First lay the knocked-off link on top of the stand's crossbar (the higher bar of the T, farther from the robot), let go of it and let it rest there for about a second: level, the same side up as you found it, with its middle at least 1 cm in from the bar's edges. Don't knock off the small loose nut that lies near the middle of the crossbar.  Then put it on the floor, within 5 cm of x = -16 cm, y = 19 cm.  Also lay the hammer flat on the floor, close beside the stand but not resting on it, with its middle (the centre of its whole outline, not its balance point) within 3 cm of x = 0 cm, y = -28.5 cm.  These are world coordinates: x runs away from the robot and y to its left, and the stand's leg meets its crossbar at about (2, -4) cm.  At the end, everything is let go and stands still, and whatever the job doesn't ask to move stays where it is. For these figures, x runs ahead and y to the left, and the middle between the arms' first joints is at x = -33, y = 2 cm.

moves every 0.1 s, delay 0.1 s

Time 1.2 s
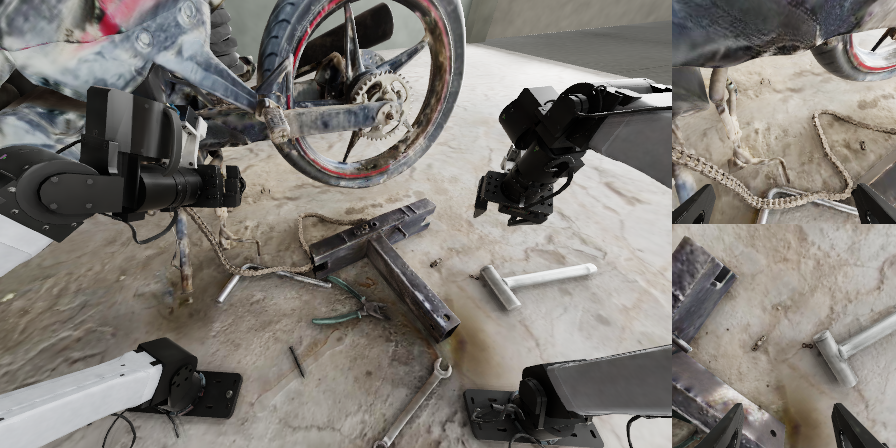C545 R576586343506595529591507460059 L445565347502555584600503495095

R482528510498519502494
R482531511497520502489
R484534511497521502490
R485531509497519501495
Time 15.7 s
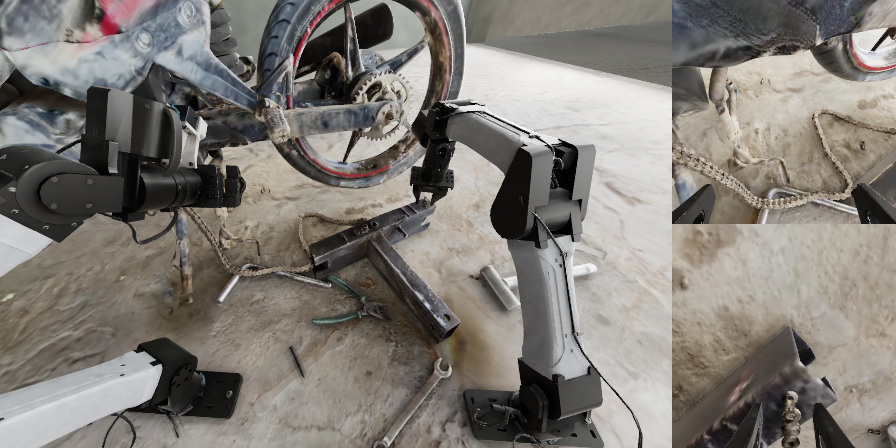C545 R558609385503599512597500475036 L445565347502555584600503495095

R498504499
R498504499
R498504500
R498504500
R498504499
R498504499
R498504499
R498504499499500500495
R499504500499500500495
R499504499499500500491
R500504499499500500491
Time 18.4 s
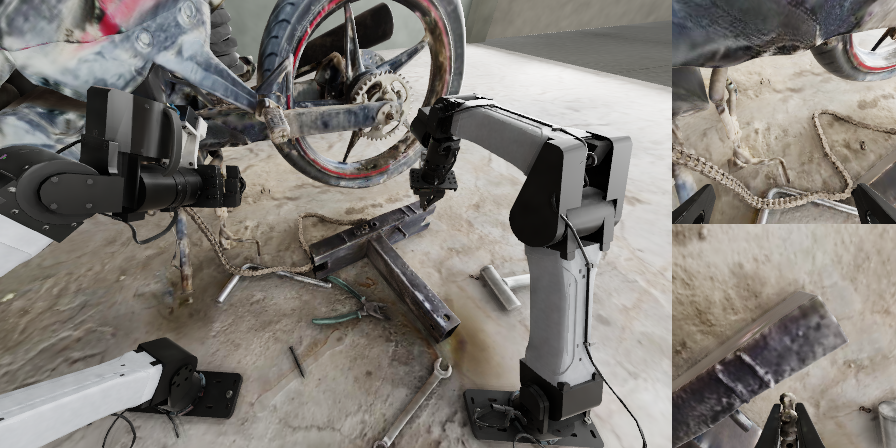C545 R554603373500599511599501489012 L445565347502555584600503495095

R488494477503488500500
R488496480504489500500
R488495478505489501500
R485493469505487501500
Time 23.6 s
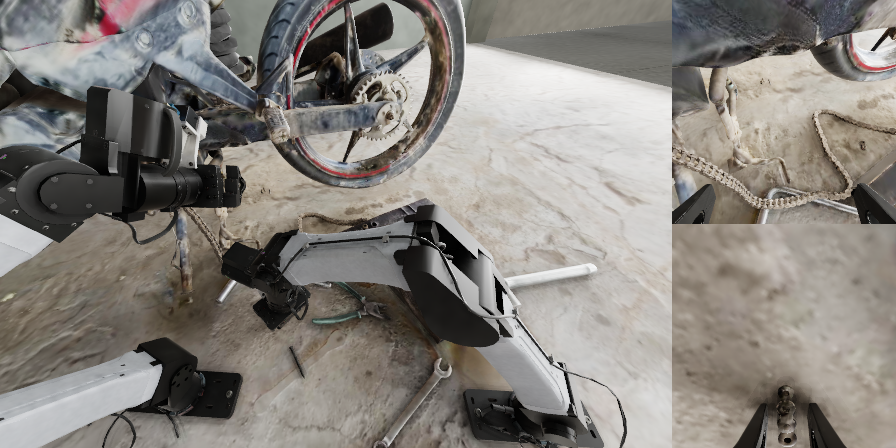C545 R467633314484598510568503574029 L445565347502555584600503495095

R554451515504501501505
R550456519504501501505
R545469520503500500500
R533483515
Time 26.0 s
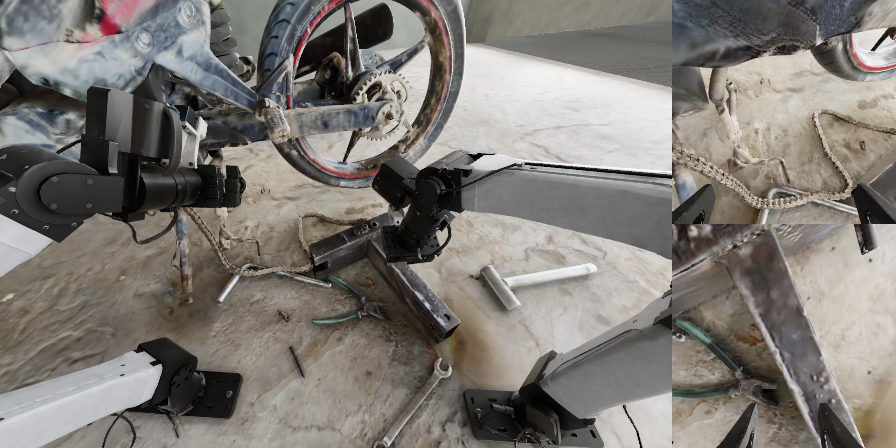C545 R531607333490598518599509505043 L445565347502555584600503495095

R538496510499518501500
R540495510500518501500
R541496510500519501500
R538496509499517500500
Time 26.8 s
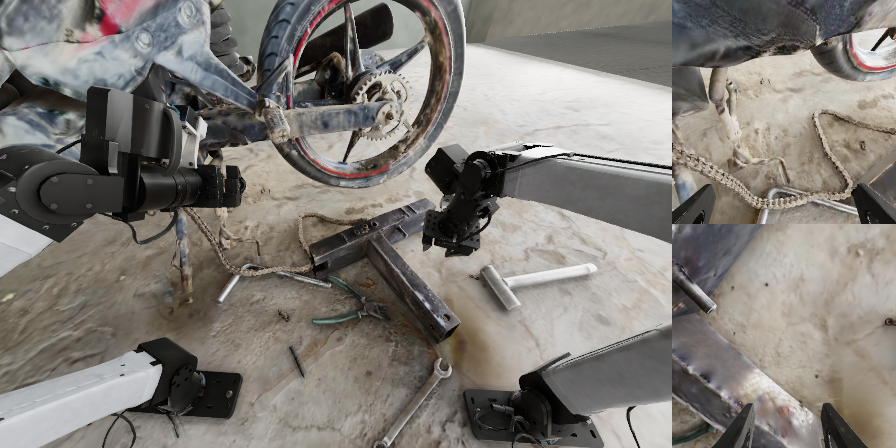C545 R554607340494598519594512467047 L445565347502555584600503495095

R541497501499520501500
R534498499499517500500
R539498498499520500500
R541498496499521501500
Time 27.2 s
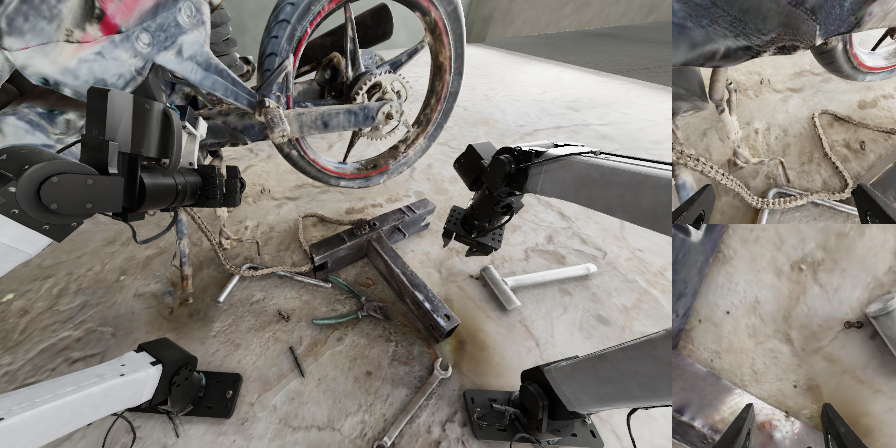C545 R565607341496598519586513450047 L445565347502555584600503495094

R546499493499525501505
R549499491498527501505
R546499487498526501505
R546500484498526501500
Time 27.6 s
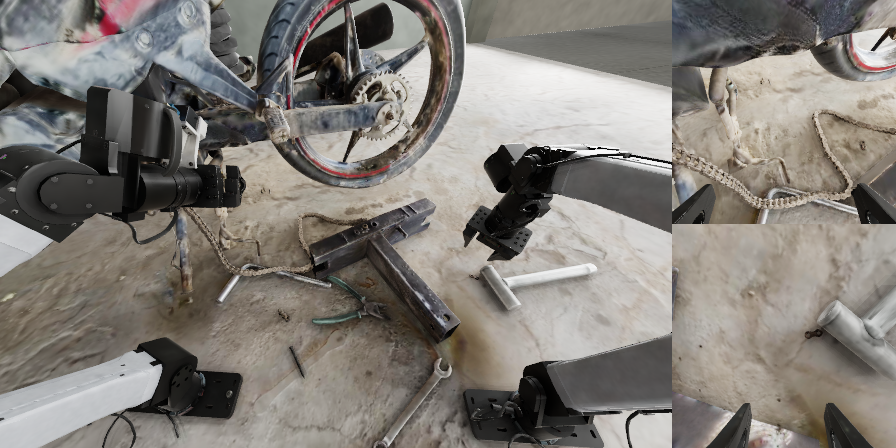C545 R578608340499598518570514430052 L445565347502555584600503495094

R533499486499519501500
R533501487499518501500
R536503488499520501500
R531503490499517501500
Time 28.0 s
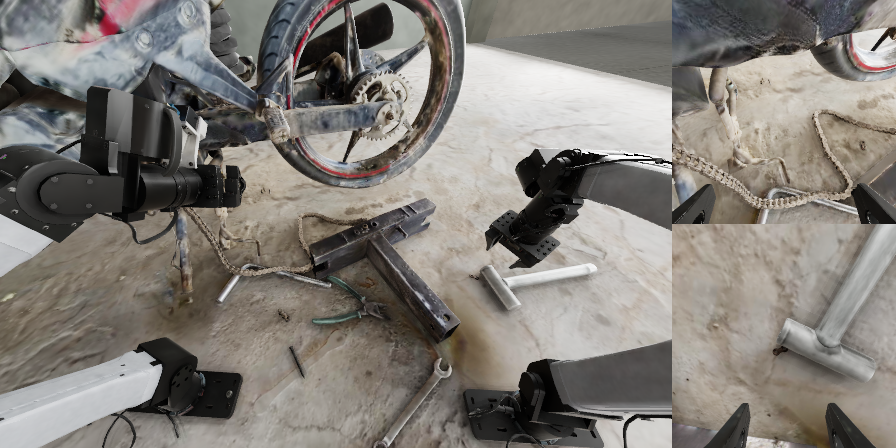C545 R589609337501599517554514417054 L445565347502555584600503495094

R532505494499518500500
R528507498500516500500
R528510499499516500500
R523509499498513500500
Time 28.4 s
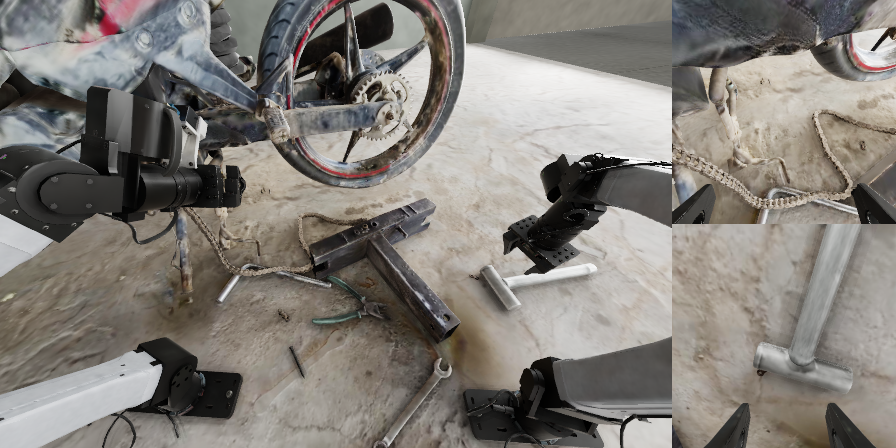C545 R598611335502599516538514409054 L445565347502555584600503495094

R518509501498511500500
R516509503499510500500
R517509502499510500500
R516509502499509500500
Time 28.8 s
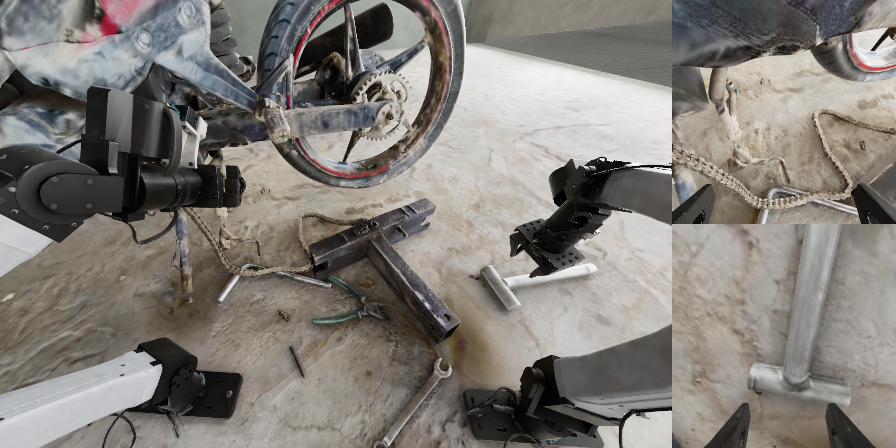C545 R602614335503599515529513405054 L445565347502555584600503495094

R515508501499508500500
R514507501499508500500
R514508500498508500500
R514508500498508500500
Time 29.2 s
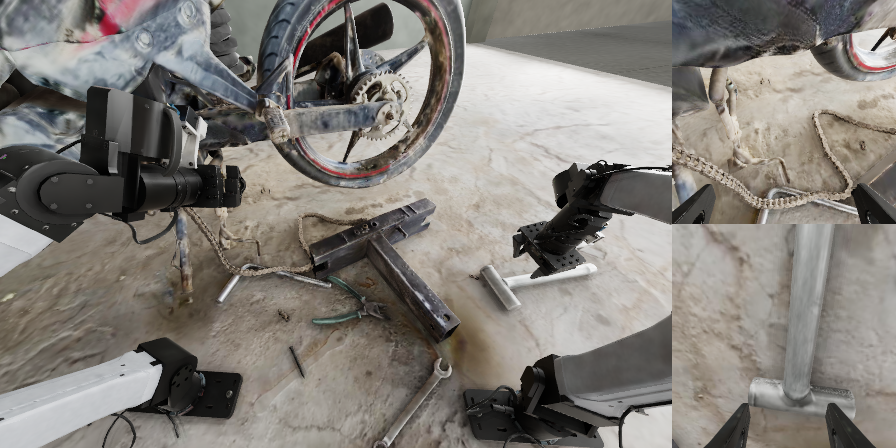C545 R605616336503599515522514404054 L445565347502555584600503495094

R512506500498506499500
R510503499499505499500
R508502499499503499500
R508501498498503499500
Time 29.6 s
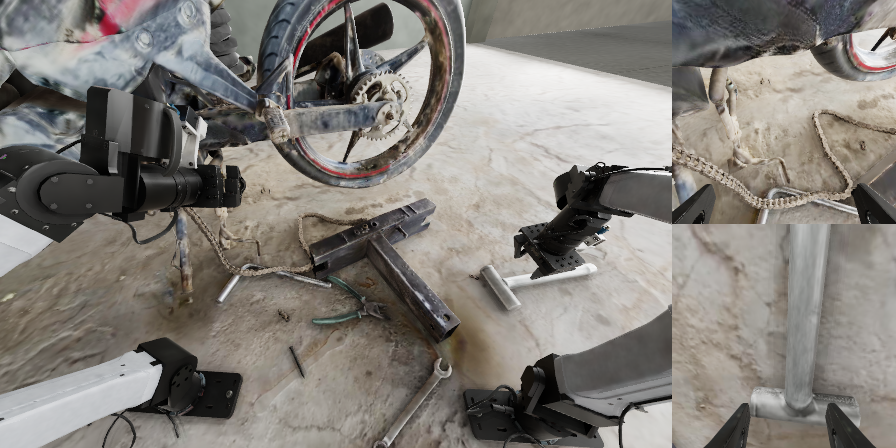C545 R606618337503599514519514403054 L445565347502555584600503495094

R508501497498503499500
R508501497498503499500
R507501497498502499500
R507501497498502499500
R508501497498502499500
R508501497498502499500
R507501497498502499500
R507501497498502499500
R508501497498502499500
R508501497498502499500
R507501497498502499500
R507501497498502499500
R507501497498502499500
R508501497498502499500
R508501497498502499500
R507501498
R506501498
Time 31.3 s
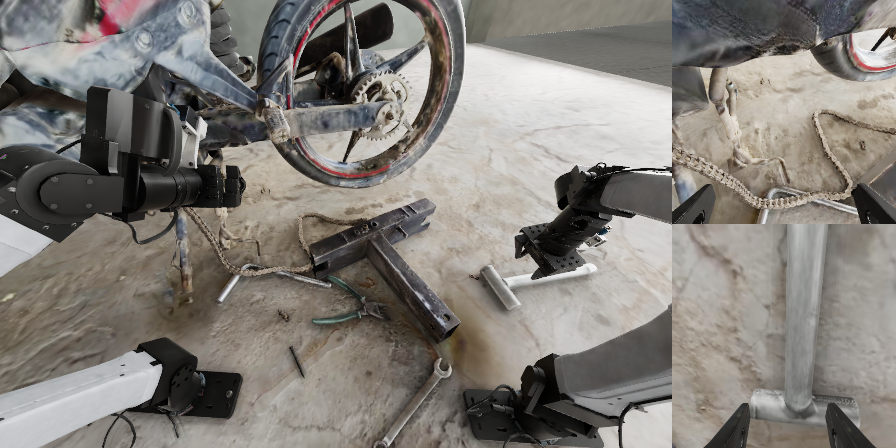C545 R606618337503599514518514403054 L445565347502555584600503495094

R506500498
R506500498
R506500498
R506500498
R506500498
R506508498
R505515497
R504524497
R504529496
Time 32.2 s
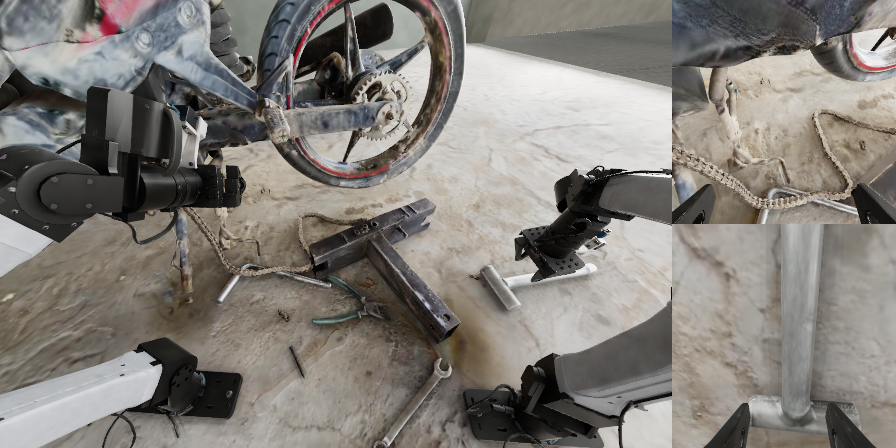C545 R607621336503599513517512402054 L445565347502555584600503495094

R505526499
R506520502501499497500
R506513504502499497500
R506511504502499497500
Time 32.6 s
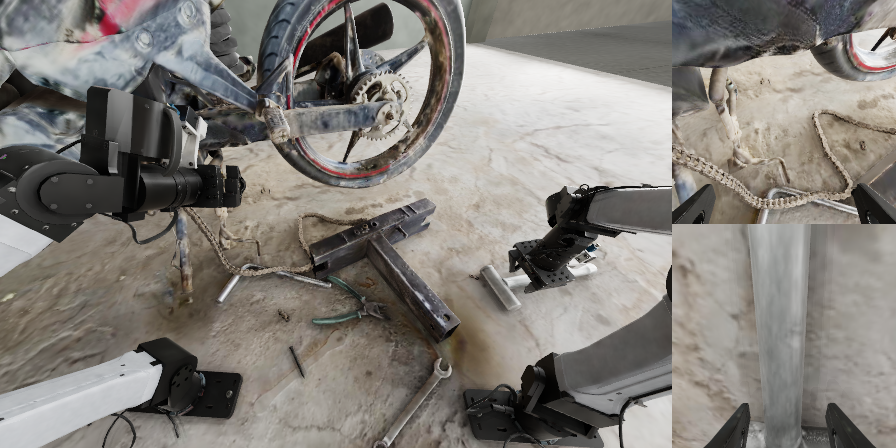C545 R607629334502599511516511402054 L445565347502555584600503495094

R504510501500499498500
R502511497
R501512495498499499500
R500512494497499500500
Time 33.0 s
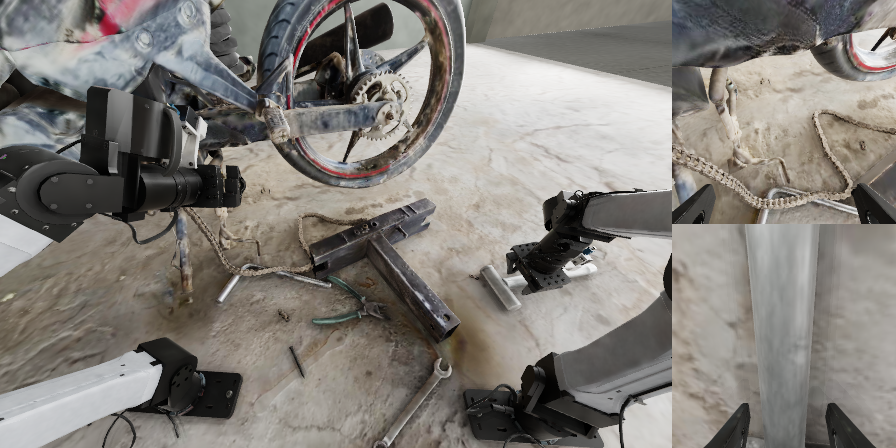C545 R607632335503599512516512402054 L445565347502555584600503495094

R501508496497499500460
R502505498498499499460
R502503496498499499465
R502504493496499499473
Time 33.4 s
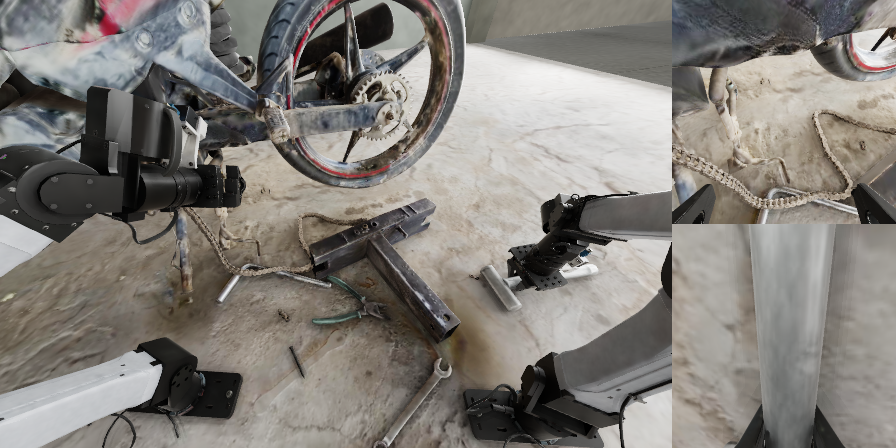C545 R607634335502599513516513402028 L445565347502555584600503495094

R502504492496499499473
R502504492496499499473
R504500496498499498490
R505496500500499497490
R507491504502499496490
R509486508504499495490
R510475512506499494490
R511464515508499493490
R506454517508499494490
R501444520509499494490
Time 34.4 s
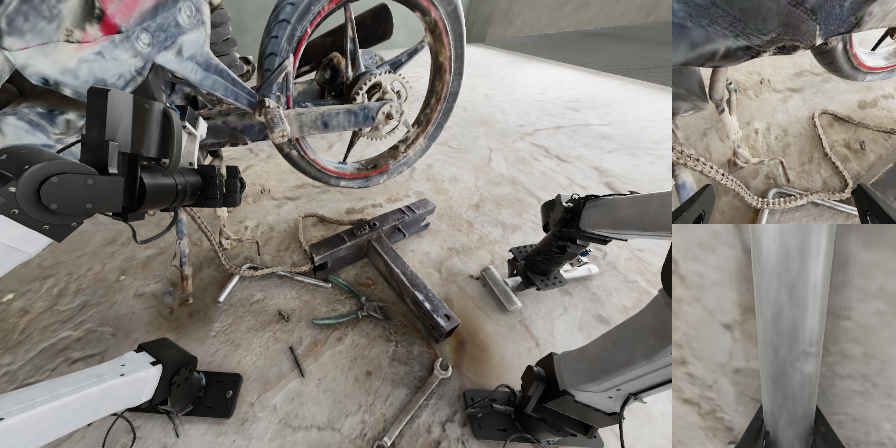C545 R607633335502599512516511402028 L445565347502555584600503495094

R490442528511502494490
R478445533512504495490
R479456529511504496490
R475465526510506498490
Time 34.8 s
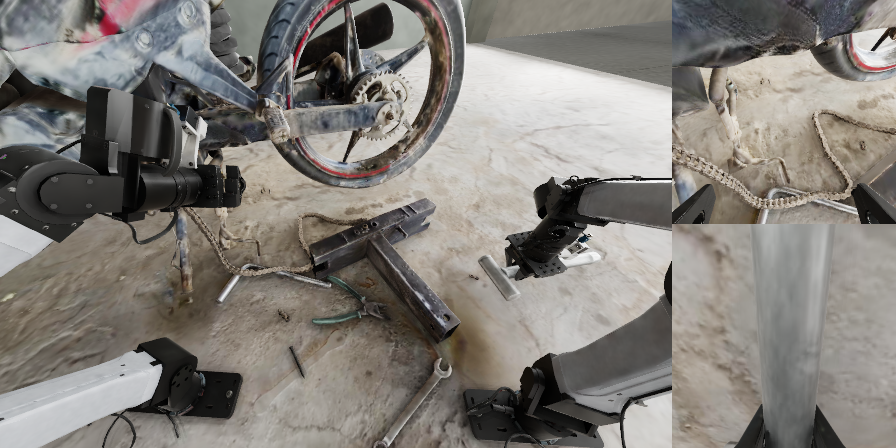C545 R602625339504599512517511402028 L445565347502555584600503495094

R473469526509508498490
R469469530510509498490
R464470537511509499490
R464473538511510499490
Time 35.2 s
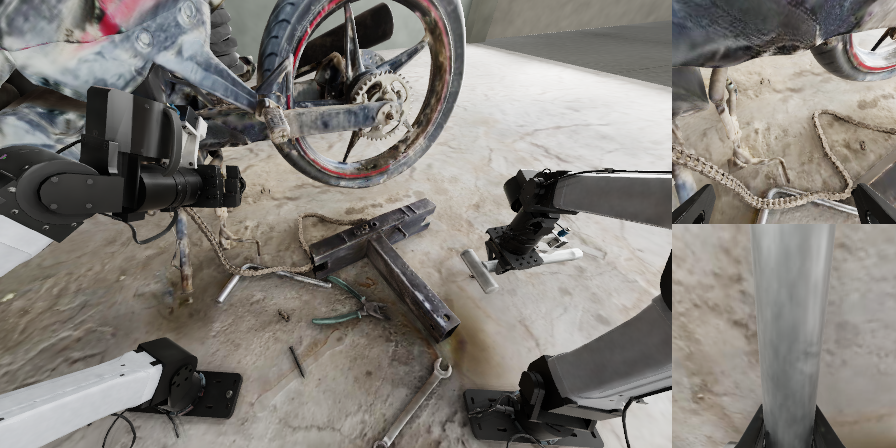C545 R591623341504599511514511402028 L445565347502555584600503495094

R466476537510510499490
R465477535510510499490
R465477534510510499490
R468477533510510499490
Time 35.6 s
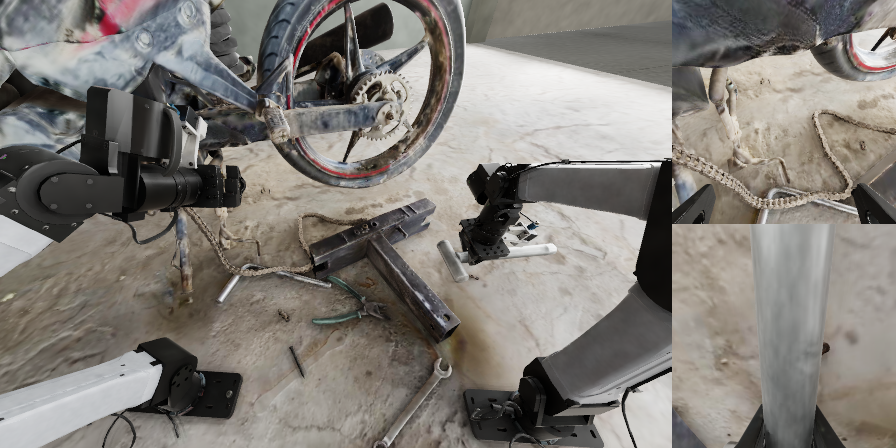C545 R578623348504599511509511401028 L445565347502555584600503495094

R473486531510509500490
R478495530509508500490
R488501526509507499490
R494502525510505499490
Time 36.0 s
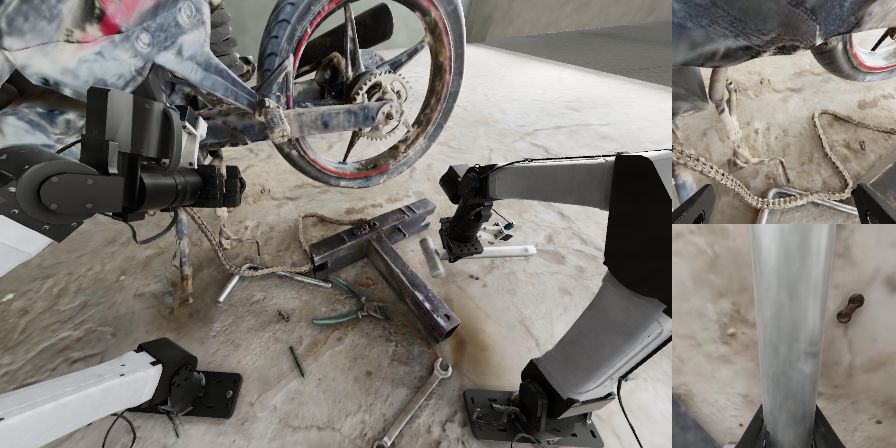C545 R569626351505599510503510401028 L445565347502555584600503495094

R498496524512503499490
R500493521512502498490
R501496513507501498490
R502501506503501497490
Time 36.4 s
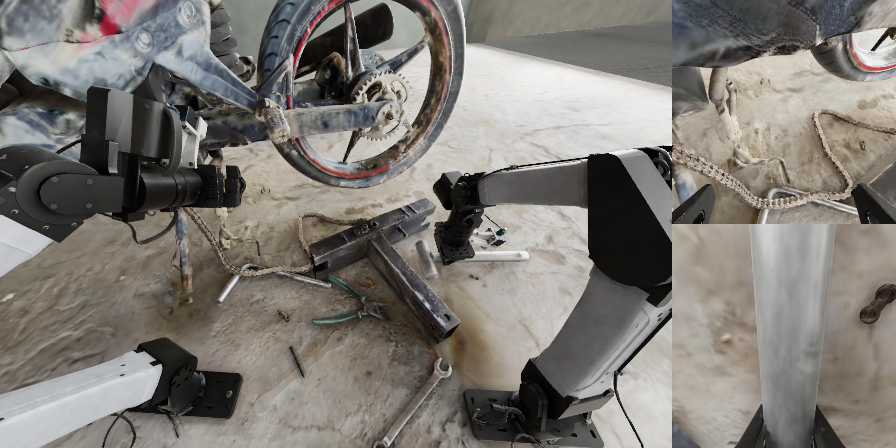C545 R568631353505599512500512401028 L445565347502555584600503495094

R502502503501500497490
R502501501501500497490
R502499502501500497529
R502499502501500497529
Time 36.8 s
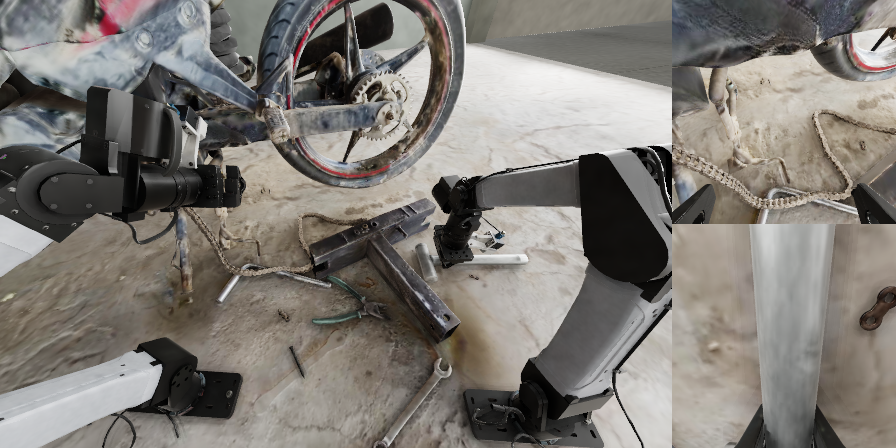C545 R568633353505599510499510401030 L445565347502555584600503495094

R502499502501500497525
R502499501
hold
hold
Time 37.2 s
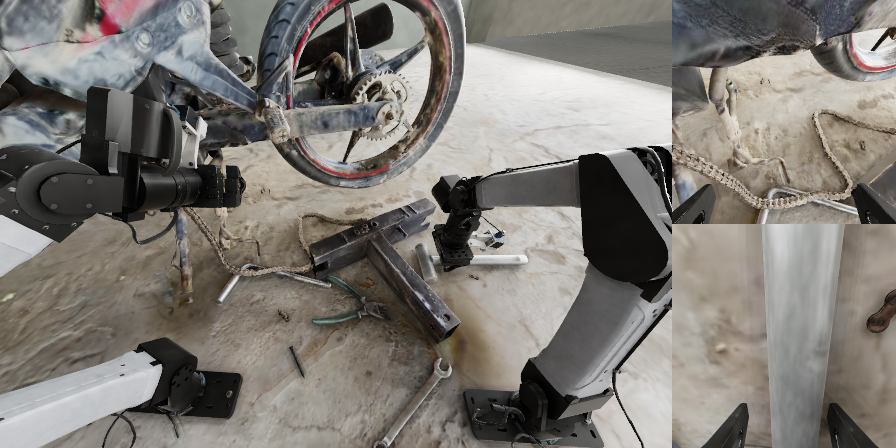C545 R568633354506599512499512401056 L445565347502555584600503495094

R500491500
R500484500
R500468499
R501454497
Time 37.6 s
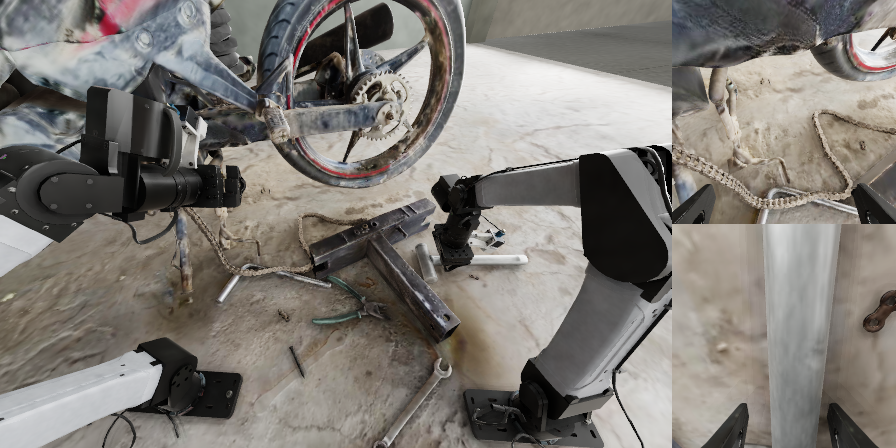C545 R568632354507599511499511401056 L445565347502555584600503495094

R505443489501500496500
R508440481501500493500
R511448472499501490500
R513457468497501489500
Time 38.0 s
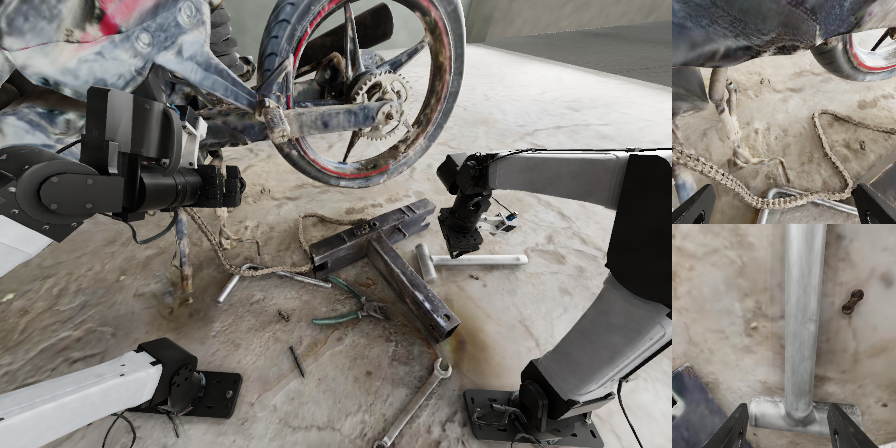C545 R569617353510598514500515401056 L445565347502555584600503495094

R514467470497502490500
R513472474497502491500
R510479483499501493500
R506484490500501495500
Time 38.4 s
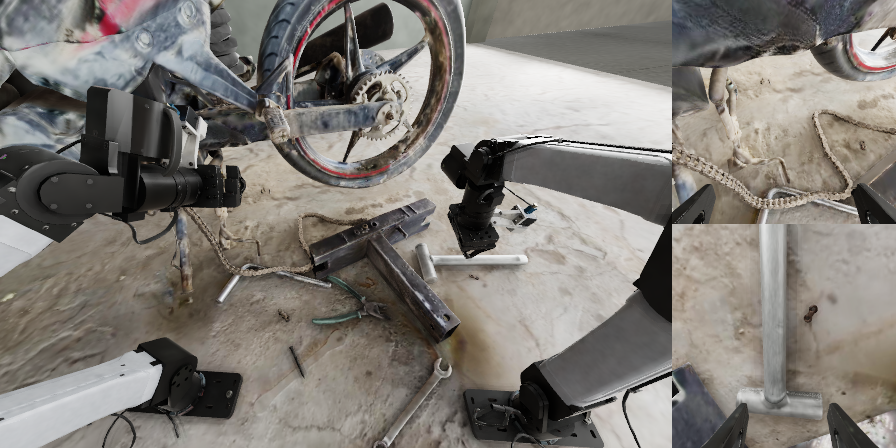C545 R572609346518598512500512401056 L445565347502555584600503495094

R504489494
R503490496
R502490497
R502490498
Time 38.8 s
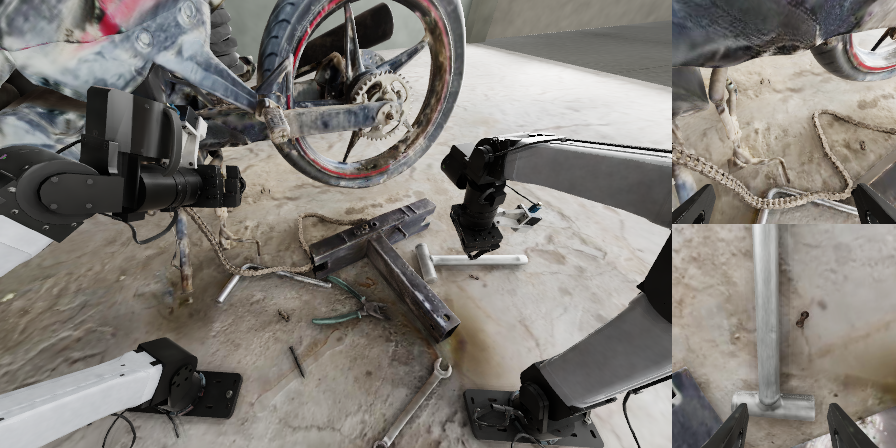C545 R572608344521597511499511401056 L445565347502555584600503495094

R501490498
R501490498
R501490498
R501490498
R501490498
R501490498
R501491499
R501494499
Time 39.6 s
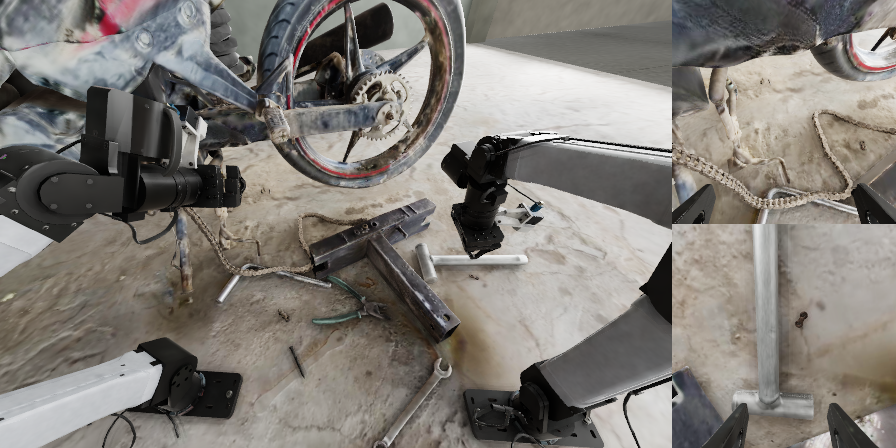C545 R573606344522597511499512401056 L445565347502555584600503495094

R501498499
hold
hold
hold
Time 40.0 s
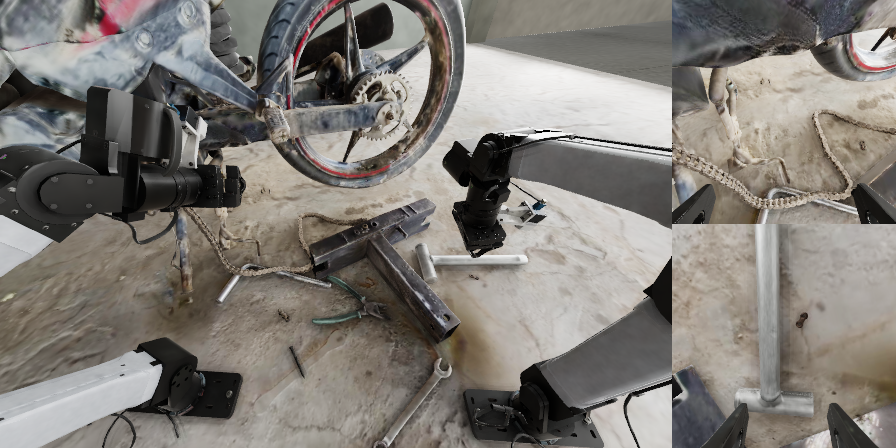C545 R573605344522597512499512401056 L445565347502555584600503495094

hold
hold
hold
hold
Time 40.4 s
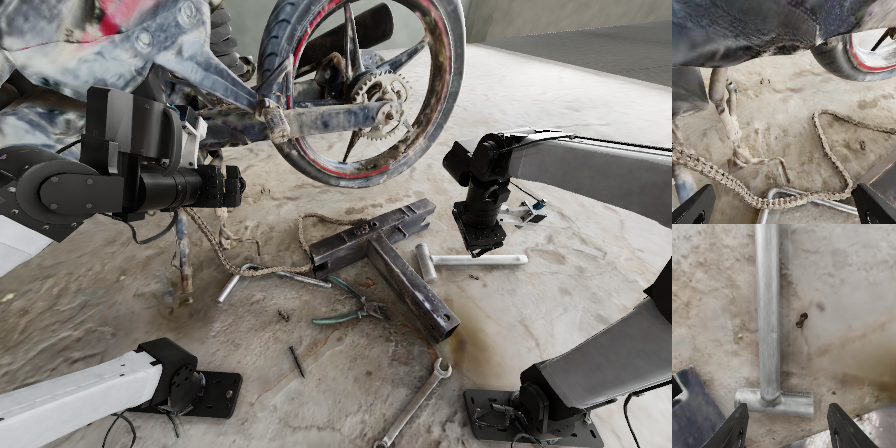C545 R573605344522597512499512401056 L445565347502555584600503495094

hold
hold
hold
hold
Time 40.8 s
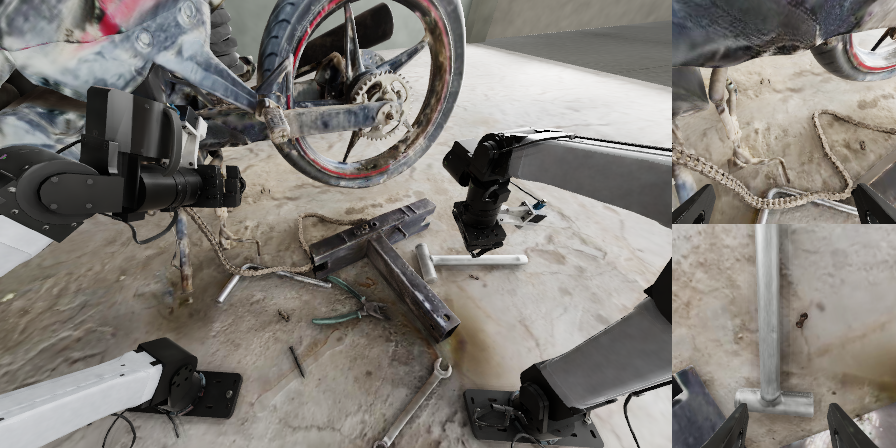C545 R573605344522597512499513401056 L445565347502555584600503495094

hold
hold
hold
hold
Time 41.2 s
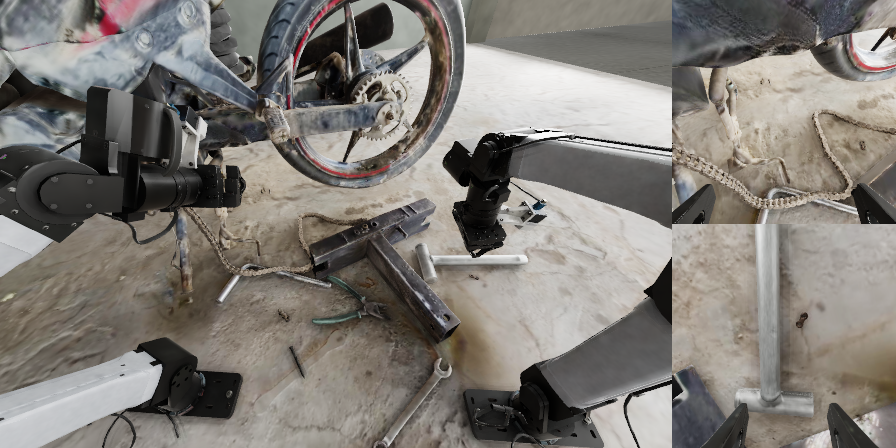C545 R573605344522597512499513401056 L445565347502555584600503495094

done
